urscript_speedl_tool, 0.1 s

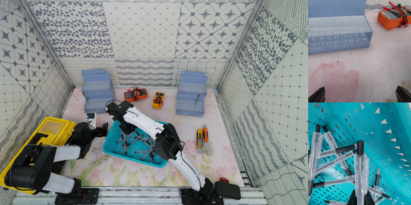R -113 788 442, 15 96 22, 76 -25 60, 9. L -329 811 487, 11 45 89, 99 -6 -9, 93. Camera 888, 0 78 63, 100 -1 0

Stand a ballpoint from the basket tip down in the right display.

speedl(in_tool([0.002, -0.002, 0.004, 0.00, 0.00, 0.00]), a=5) # right
rq_move(255) # right
speedl(in_tool([0.000, 0.000, 0.000, 0.00, 0.00, 0.00]), a=5) # left
rq_move(0) # left
